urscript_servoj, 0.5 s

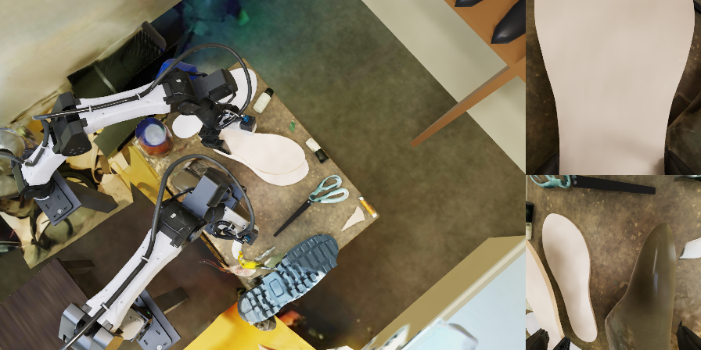R joints 15 93 78 -51 12 89, 378 -165 153, 43 -9 -90, -88 -26 -40, 91. L joints -18 138 124 -57 31 33, 488 -18 86, 12 -57 -81, -84 -49 22, 73. Camera 363 -300 1165, 12 14 -98, 77 -63 0
servoj([0.2588, 1.6214, 1.3566, -0.8986, 0.2041, 1.5450]) # right
rq_move(2) # right
servoj([-0.3128, 2.4000, 2.1669, -1.0021, 0.5373, 0.5694]) # left
rq_move(52) # left

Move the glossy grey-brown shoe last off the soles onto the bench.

servoj([-0.0385, 1.7343, 1.5575, -0.9205, -0.2945, 1.0236]) # right
rq_move(0) # right
servoj([-0.3895, 2.4320, 2.1878, -0.9343, 0.3281, 0.6180]) # left
rq_move(166) # left
